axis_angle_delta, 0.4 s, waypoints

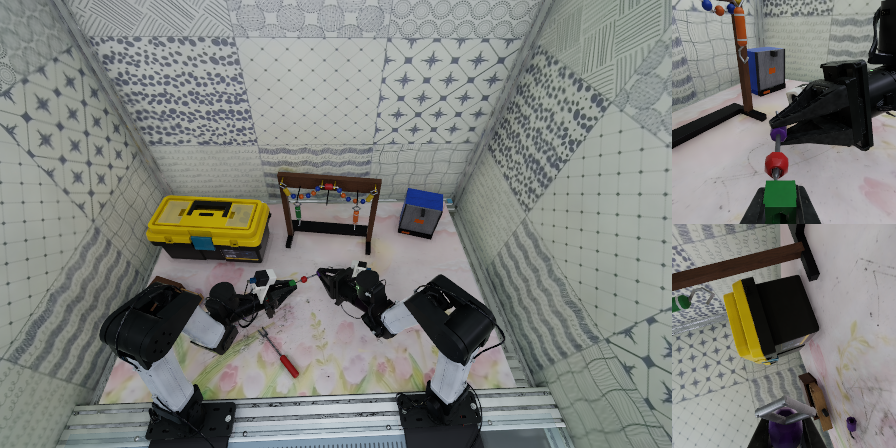R 341 -19 119, 66 72 -20, -29 0 -96, 16. L 298 73 132, 45 -89 -5, -89 -46 1, 16. Camera -97 -28 876, 64 -4 -77, -4 -100 2

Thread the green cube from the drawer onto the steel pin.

right position: 0.1 -0.1 0.0; rotation: -0.19 -0.11 -0.98 0.6; gripper: 0.1
left position: 0.7 -0.4 -0.2; rotation: -0.13 -0.60 -0.79 0.1; gripper: 0.2
